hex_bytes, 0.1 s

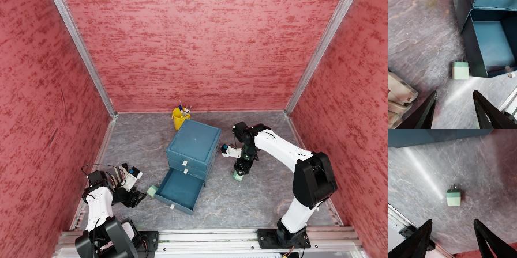R 223 776 423, -2 100 -3, 47 4 88, 71. L -248 813 318, 45 79 41, 81 -18 -56, 61. Camera 880, 0 76 65, 100 0 0

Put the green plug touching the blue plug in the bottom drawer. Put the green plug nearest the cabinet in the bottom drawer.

8088048387FD7F580333D8008008008018037F8500
